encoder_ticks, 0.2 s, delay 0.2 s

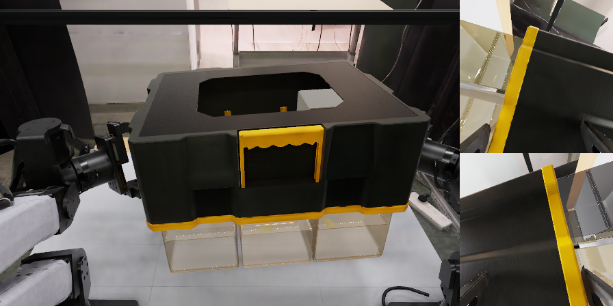R joints -10 51 10 39 -61 109, 254 -203 200, 62 78 -2, -28 20 -94, 92. L joints 10 41 9 21 60 -104, 236 200 177, 63 -77 -9, 36 19 91, 92. Camera -259 55 553, 79 0 -61, 1 -100 0
1931,2627,2162,2488,1349,3287,92,2156,2510,2146,2288,2731,863,92

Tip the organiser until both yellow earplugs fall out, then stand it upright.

1975,2675,2262,2696,1297,3326,92,2116,2618,2256,2539,2801,838,92
